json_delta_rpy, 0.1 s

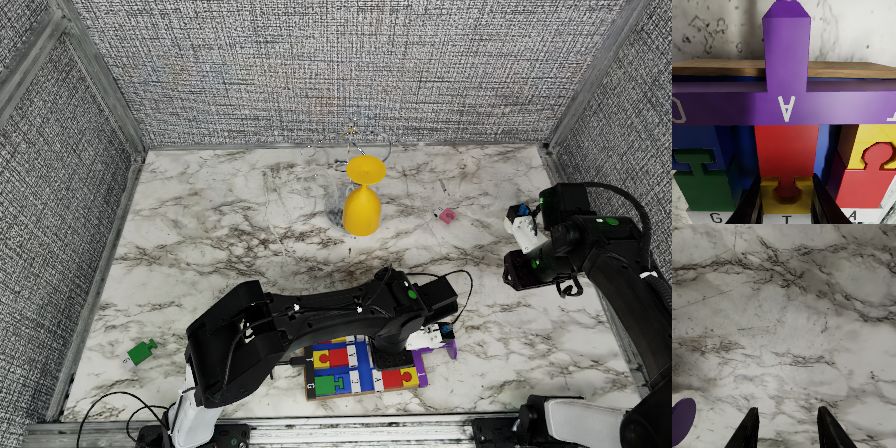R 260 -304 142, 25 5 -97, 17 -99 0, 40. L 147 -50 53, 0 -1 -100, -99 -12 0, 30. Camera -92 49 844, 57 -1 -82, -2 -100 0

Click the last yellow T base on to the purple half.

{"right": {"grip": 0.43}, "left": {"position": {"x": -0.5, "y": 0.5, "z": -0.2}, "grip": 0.00}}
